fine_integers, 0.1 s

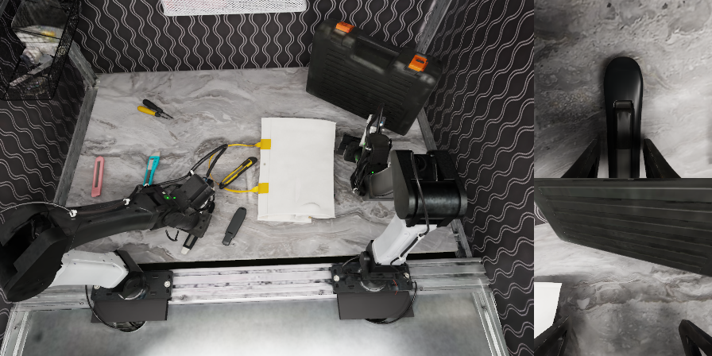R 393 -329 65, 90 -10 -43, -18 -97 -16, 95. L 163 147 18, 23 -11 -97, -42 -91 0, 40. Camera -163 -41 885, 47 -1 -88, -3 -100 -1
39339,-32926,6542,-26031,3757,-16556,9493,16298,14699,1791,29915,-6520,3782,4034

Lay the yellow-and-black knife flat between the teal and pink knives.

39352,-32927,6563,-26028,3753,-16568,9500,16298,14700,1742,29925,-6524,3765,4090
